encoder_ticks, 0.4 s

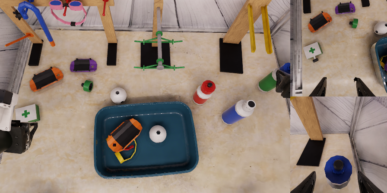R joints -30 102 60 11 -26 -13, 461 -494 155, 90 -3 -44, -4 -100 -3, 72. L joints 9 59 64 -63 7 12, 253 328 225, 54 -4 -84, -8 -100 0, 51. Camera 154 -4 754, 34 1 -94, 2 -100 0
1705,3203,2736,2175,1757,1903,72,2156,2724,2781,1332,2132,2187,51

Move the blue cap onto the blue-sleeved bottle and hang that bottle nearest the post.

1715,3238,2761,2193,1768,1911,71,2156,2724,2781,1332,2132,2187,51
